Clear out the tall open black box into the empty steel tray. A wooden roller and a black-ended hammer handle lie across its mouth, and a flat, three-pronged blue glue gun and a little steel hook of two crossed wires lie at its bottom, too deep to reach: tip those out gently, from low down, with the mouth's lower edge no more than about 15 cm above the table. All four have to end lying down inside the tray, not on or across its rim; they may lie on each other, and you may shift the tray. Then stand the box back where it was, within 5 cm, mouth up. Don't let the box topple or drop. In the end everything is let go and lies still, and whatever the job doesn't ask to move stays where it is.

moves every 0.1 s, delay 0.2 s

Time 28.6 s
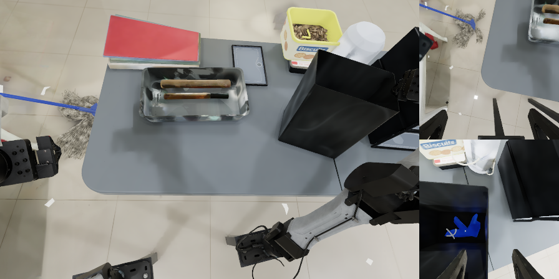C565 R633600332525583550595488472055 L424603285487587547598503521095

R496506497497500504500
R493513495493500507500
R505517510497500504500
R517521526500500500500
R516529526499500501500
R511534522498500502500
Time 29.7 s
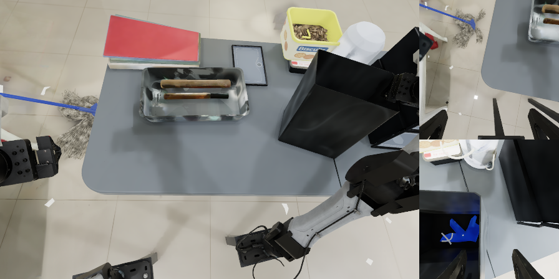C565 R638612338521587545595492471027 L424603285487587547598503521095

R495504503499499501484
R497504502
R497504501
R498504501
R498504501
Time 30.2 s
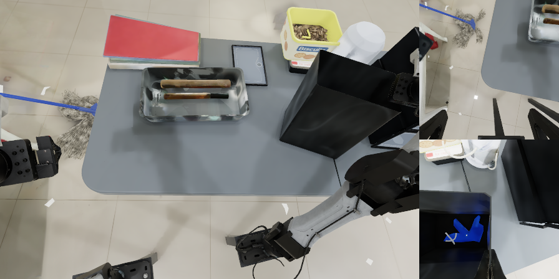C565 R637612339520587545595493471003 L424603285487587547598503521095

R498499501500499499498
R498494501501499498498
R498483501504499495498
R498473502506499493498
R499469502508499492498
R499465502509499491498
R500465501509499491498
R500466501508499492498
R502468500508499492498
R502468500508500492498
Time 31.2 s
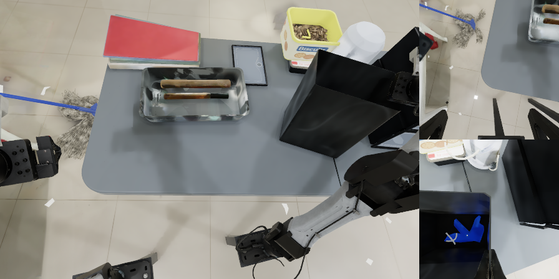C565 R636612339520586546596492472003 L424603285487587547598503521095

R502468500508500492498
R502468500508500492498
R502469500508500492498
R503473501507500493498
R502481502506500496498
R499490503504500500498
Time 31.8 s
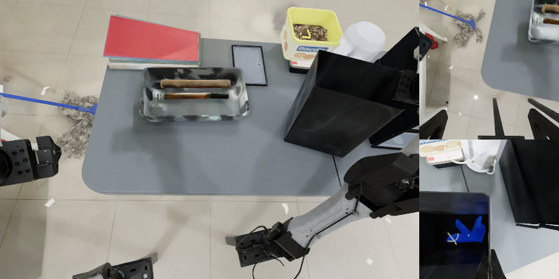C565 R637606338526583549595486471003 L424603285487587547598503521095

R498499502
R497503501501499503498
R497506501500499504498
R497507501500499504498
R497506501499500503498
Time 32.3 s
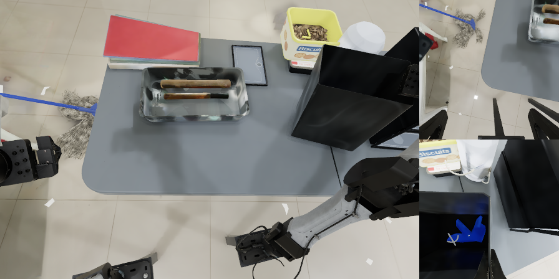C565 R637602339528580553595485472003 L424603285487587547598503521095

R498506500
R499506499
R501506499
R501505500
R501505500
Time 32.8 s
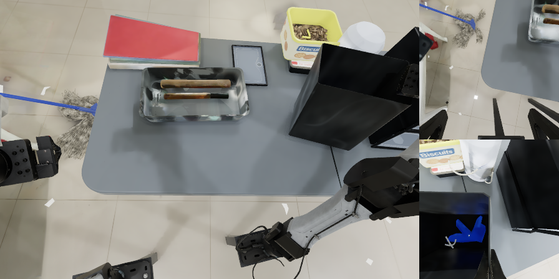C565 R636602339527581553595487472003 L424603285487587547598503521095

R501504500
R501504500
R501502501
hold
hold
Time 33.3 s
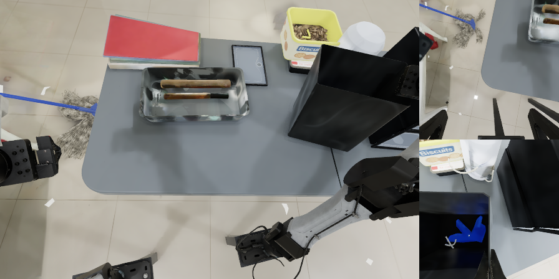C565 R636603339526581552595487472003 L424603285487587547598503521095

hold
R495499497497498498498
R489499493493496497498
R475490491490491493498
R461480490488486489498
R449465497491481483498
R443454500495478479498
R441448502498477475498
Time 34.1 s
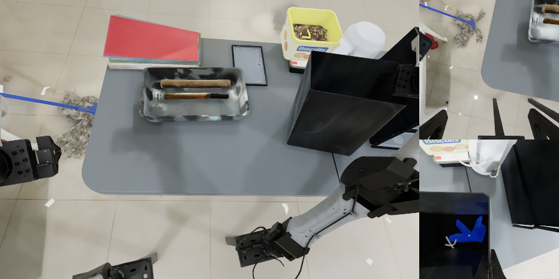C565 R624600340526584548596477487003 L424603285487587547598503521095

R442442502502477472498
R443443504504477471498
R445447507505478471498
R446452512507478472498
R447456516508479472498
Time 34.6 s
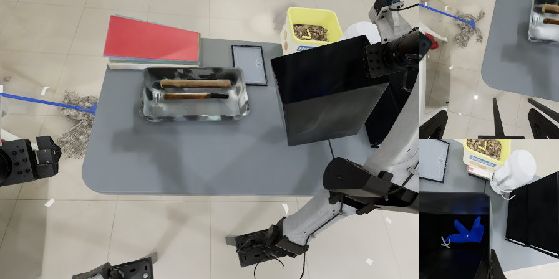C565 R596583346528574561586453518003 L424603285487587547598503521095

R450456518511480473498
R452455522514480474498
R452455524516480476498
R452456526517481477498
R451459527518481479498
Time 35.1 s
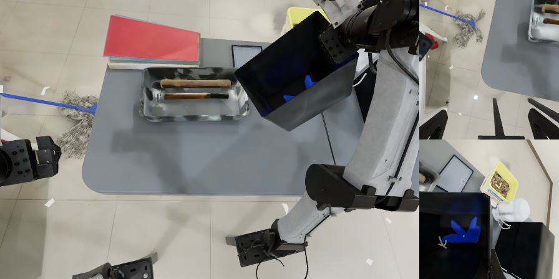C565 R569575354518564575564435540003 L424603285487587547598503521095

R451461530518481481498
R452466534519481484498
R451470538519481486498
R451475544519480488498
R449479548520479489498
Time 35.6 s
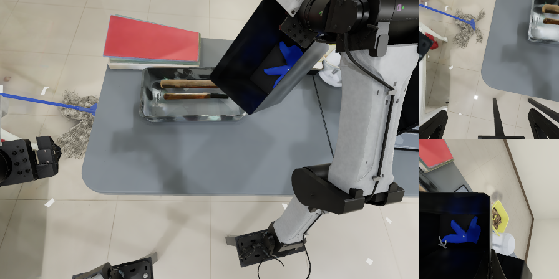C565 R546569361501552585542422546003 L424603285487587547598503521095

R452480553522480489498
R455476555525480490498
R462478560528482489498
R467482565529484489498
R475486565531488487498
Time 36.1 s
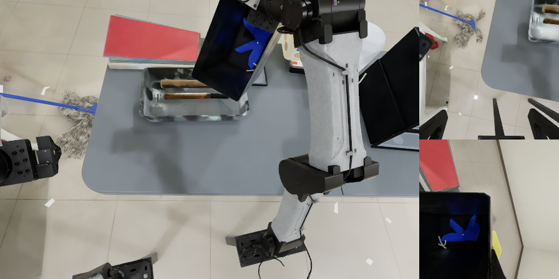C565 R527574379481544588525415547003 L424603285487587547598503521095

R480487564532490487498
R486488555534493487498
R490485547535495487498
R494479532536498488498
R497469519537500490498
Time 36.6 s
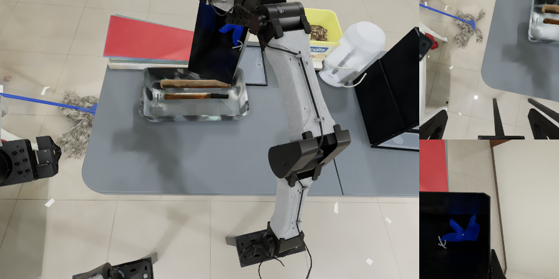C565 R518591398472534590509408538003 L424603285487587547598503521095

R498458506538501491498
R500444492538502492498
R502425480540503494498
R502424473539504495498
R502424471539505496498
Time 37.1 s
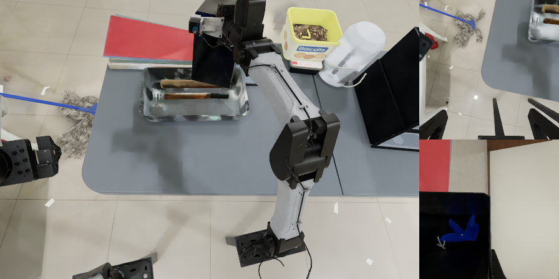C565 R515605399470524592499403525003 L424603285487587547598503521095

R502425470538505496498
R502426470538505496498
R502427470537505497498
R503428470537505497498
R503429470537505497498
